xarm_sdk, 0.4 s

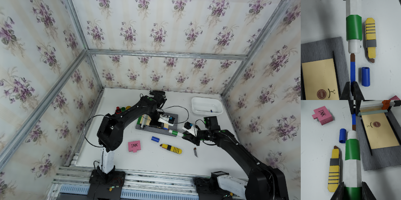R 241 -139 136, 23 72 -65, 95 -30 0, 24. L 288 4 148, -12 -46 -88, -95 30 -2, 6. Camera -127 58 889, 65 4 -76, 7 -100 1
right.set_servo_cartesian([241.0, -139.2, 135.8, 179.6, -49.2, 72.9])
right.set_gripper_position(216)
left.set_servo_cartesian([288.1, 3.8, 148.0, -178.4, -28.5, -108.2])
left.set_gripper_position(58)

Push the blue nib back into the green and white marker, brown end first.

right.set_servo_cartesian([240.7, -139.5, 135.2, 179.7, -49.1, 72.8])
right.set_gripper_position(122)
left.set_servo_cartesian([286.4, 0.9, 141.6, -179.6, -28.7, -108.2])
left.set_gripper_position(24)
